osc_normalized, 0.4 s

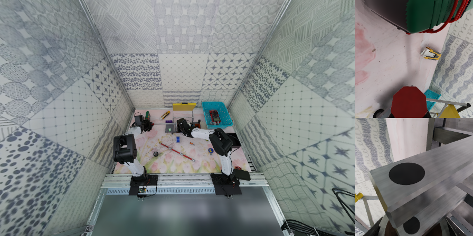R 458 37 98, 78 29 -55, -58 0 -82, 63. L 453 296 101, 67 -34 -66, 71 1 71, 18. Camera -113 57 887, 63 -1 -77, -1 -100 0

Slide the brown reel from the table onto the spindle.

[-0.001, -0.003, -0.002, 0.000, 0.006, -0.001, 0.52, 0.003, -0.077, 0.000, 0.000, 0.000, 0.000, 0.92]
